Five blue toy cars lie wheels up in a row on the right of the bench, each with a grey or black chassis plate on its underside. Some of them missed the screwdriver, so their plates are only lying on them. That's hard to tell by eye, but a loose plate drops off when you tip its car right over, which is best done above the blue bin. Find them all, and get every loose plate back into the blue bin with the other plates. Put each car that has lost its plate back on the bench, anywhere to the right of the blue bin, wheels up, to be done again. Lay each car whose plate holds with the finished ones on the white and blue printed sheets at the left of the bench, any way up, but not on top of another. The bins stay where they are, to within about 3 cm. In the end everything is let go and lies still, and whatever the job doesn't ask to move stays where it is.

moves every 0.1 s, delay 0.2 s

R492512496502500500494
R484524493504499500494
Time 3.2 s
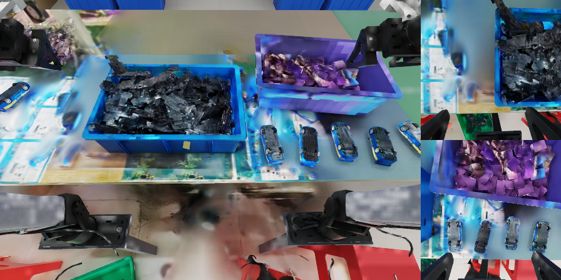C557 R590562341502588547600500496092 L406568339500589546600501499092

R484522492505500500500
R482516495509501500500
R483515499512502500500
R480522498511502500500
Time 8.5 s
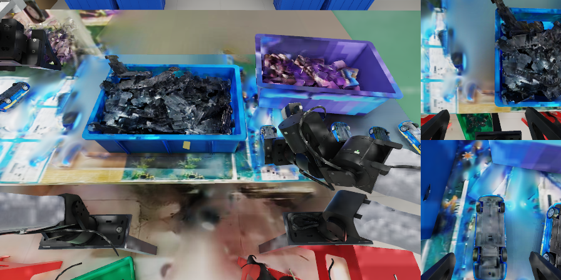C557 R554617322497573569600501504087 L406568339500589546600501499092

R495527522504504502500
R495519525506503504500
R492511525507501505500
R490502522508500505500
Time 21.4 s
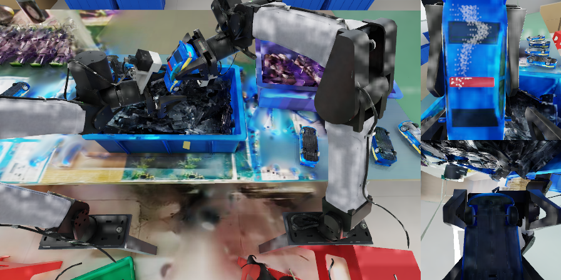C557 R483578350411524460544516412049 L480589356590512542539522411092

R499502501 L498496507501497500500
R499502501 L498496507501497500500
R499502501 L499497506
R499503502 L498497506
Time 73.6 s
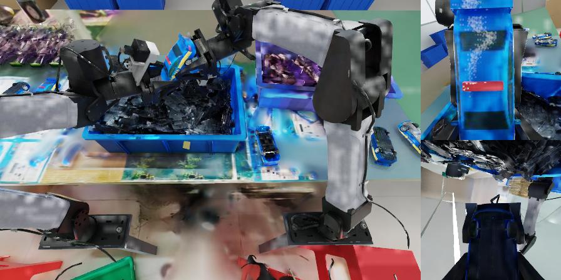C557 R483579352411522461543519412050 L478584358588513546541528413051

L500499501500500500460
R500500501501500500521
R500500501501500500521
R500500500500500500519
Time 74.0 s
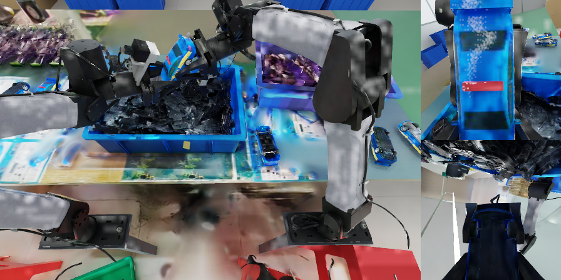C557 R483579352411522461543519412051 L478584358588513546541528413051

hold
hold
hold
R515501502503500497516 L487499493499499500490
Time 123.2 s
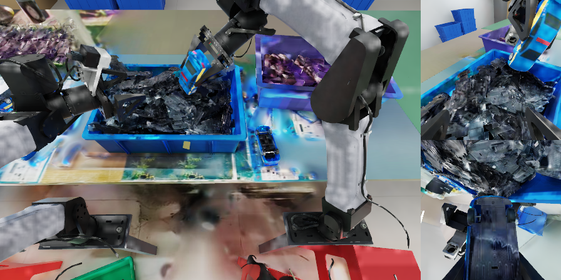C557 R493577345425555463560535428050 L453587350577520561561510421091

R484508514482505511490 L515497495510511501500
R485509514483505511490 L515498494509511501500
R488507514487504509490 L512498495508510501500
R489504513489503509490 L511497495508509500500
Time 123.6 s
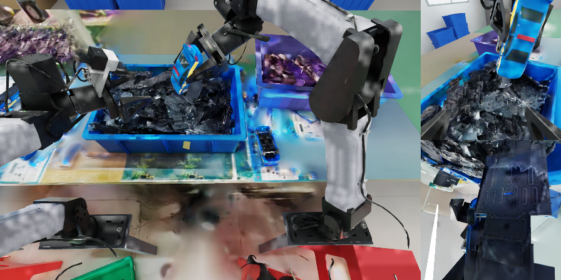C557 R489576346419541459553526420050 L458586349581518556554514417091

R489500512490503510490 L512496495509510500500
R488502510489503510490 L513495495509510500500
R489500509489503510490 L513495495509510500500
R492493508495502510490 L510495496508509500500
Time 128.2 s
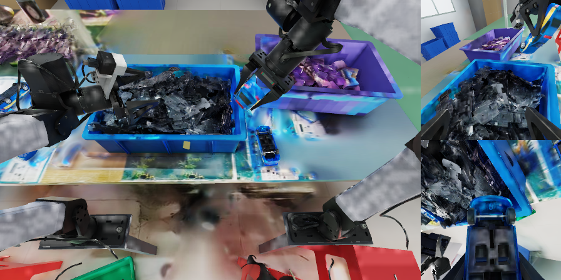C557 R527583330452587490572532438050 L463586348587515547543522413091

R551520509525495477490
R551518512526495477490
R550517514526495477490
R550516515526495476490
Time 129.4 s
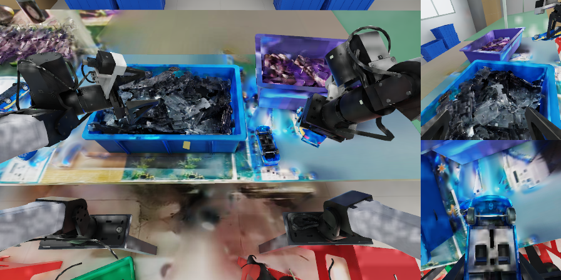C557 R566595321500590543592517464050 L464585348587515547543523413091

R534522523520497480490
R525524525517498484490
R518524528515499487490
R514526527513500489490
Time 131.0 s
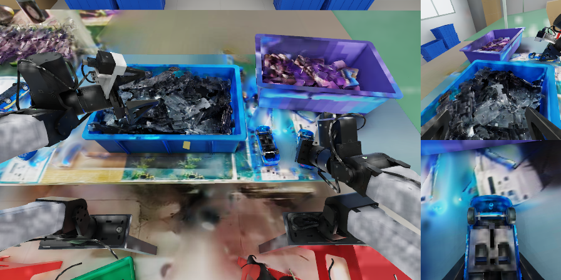C557 R578630324514576563596505473050 L464585348587515547543523413091

R510502510506503494490
R510502508505503494490
R510502506504503494490
R510502504503502494490
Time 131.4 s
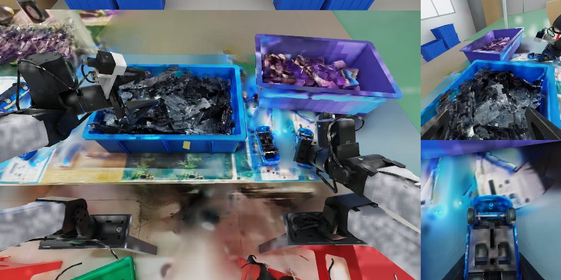C557 R578630326514574565596505473050 L464585348587515547543523413091

R510502504502502494490
R510502503502502494490
R510502503502503495490
R510502503502503495490
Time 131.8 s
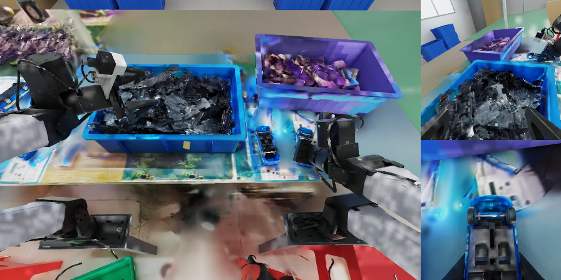C557 R578630326515574566596505473050 L464585348587515547543523413091

R510502503502503495490
R510502503502503495490
R510502503502503495490
R510502503502503495490
R510502502502502495490
R508502501501502496490
R505502500500501497490
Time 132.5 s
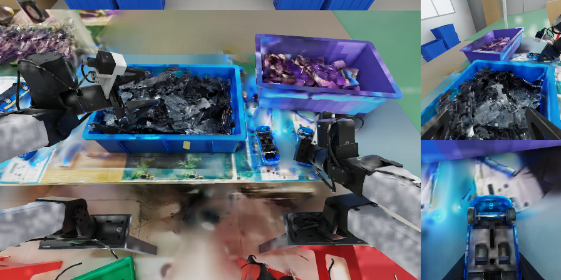C557 R579630327516572567596505472050 L464585348587515547543523413091

R503502499
R503502499
R503502498
R503502498
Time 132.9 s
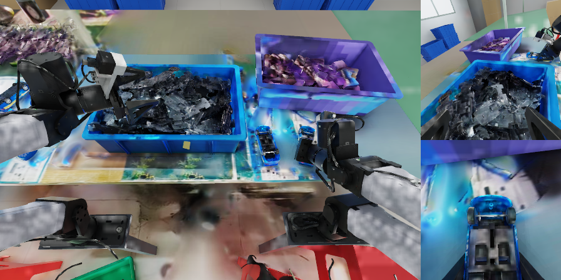C557 R580630327518571568596503471050 L464585348587514547543523413091

R503502498
R502502498
R502502498
R502502498
R502502498
R502502498
R502502498
R501502498
R500501499
R499500500500500500490
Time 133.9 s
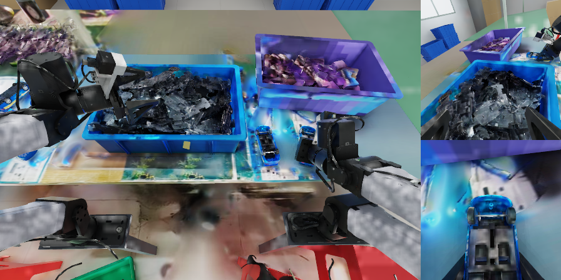C557 R580630327519571568596503471050 L464585348587514547543523413091

R499500500500500501521
R499500500500500501521
R498500500500499501519
R498498501
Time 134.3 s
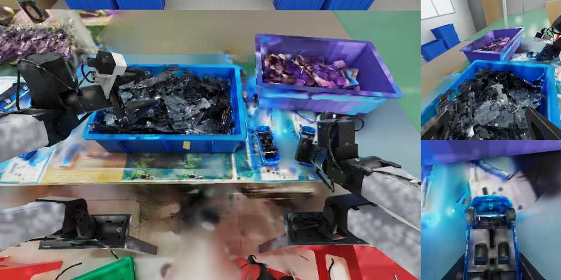C557 R581630327519571568596502471060 L464585348587514547543523413091

R498498502
R498498502
R497484495
R495470489
R493454483
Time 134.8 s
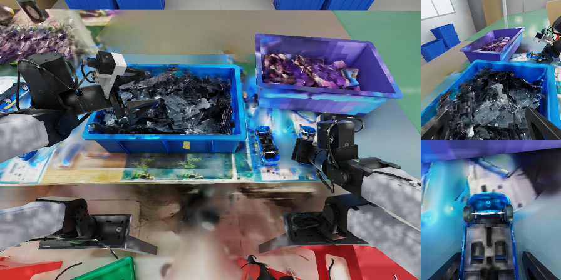C557 R581631326520572567596502470070 L464585348587514547543523413091

R492442482
R496442481497502501516
R500446481494503501516
R503456484493503500508
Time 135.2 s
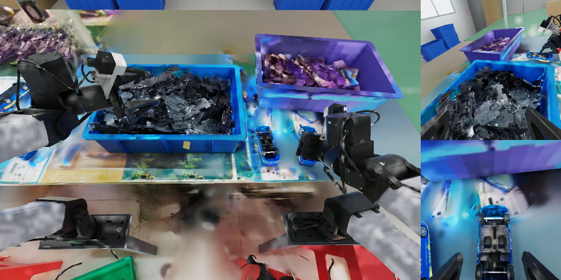C557 R579616324517567572596504473074 L464585348587514547543523413091

R503463487495502501500
R501481489495502501500
R500490491496501501500
R499494494497501502500
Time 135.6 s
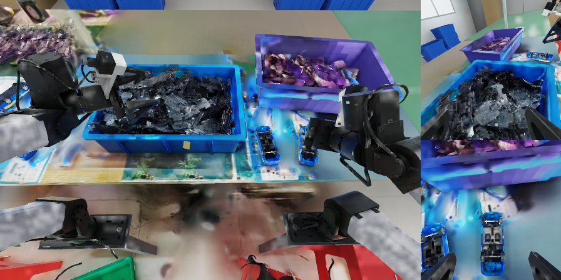C557 R579602322519569570596502472086 L464585348587514547543523413091

R498492497
R498490499
R497489500502501503500
R497489500502501503500
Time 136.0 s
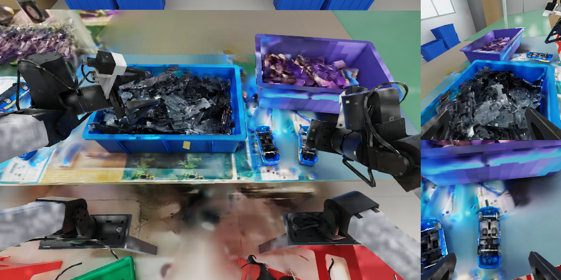C557 R580602320520572567596500471086 L464585348587514547543523413091

R497489500502501503500
R497489500502501503500
R497489500502501503500
R497489500502500503500
R497489500502500503500
R497489500502500503500
R496489500502500503500
R496489500502500503500
R497490500502500503500
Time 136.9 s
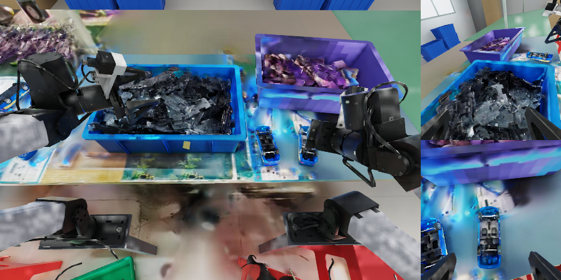C557 R580602320520572567596500471086 L464585348587514547543523413091

R497491500
R497491500
R497491500
R497491500
R497491500
R497491500
R497491500
R497493500
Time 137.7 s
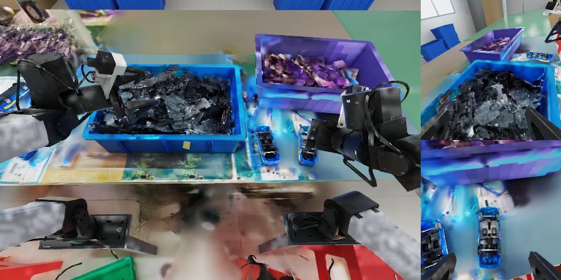C557 R580602320520572567596500471086 L464585348587514547543523413091

R497497500
R498499499
R498499500
R498499500
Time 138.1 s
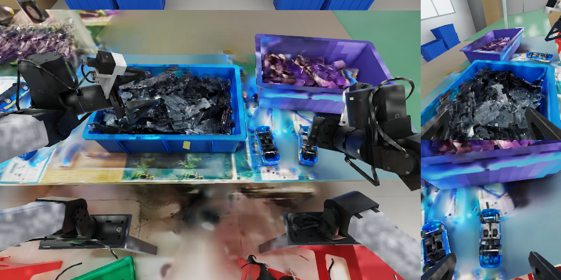C557 R579600320520571568595502470086 L464585348587514547543523413091

R498499500
R498499500
R498499500
R498499500
R498499500
R498499500
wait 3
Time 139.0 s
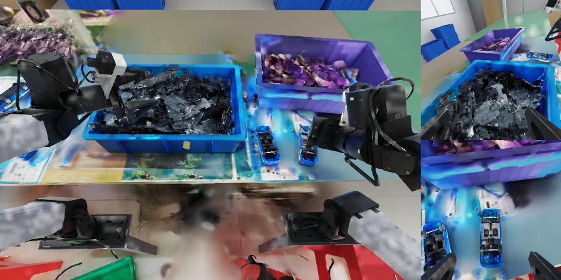C557 R579600320519571568596502470086 L464585348587514547543523413091

done
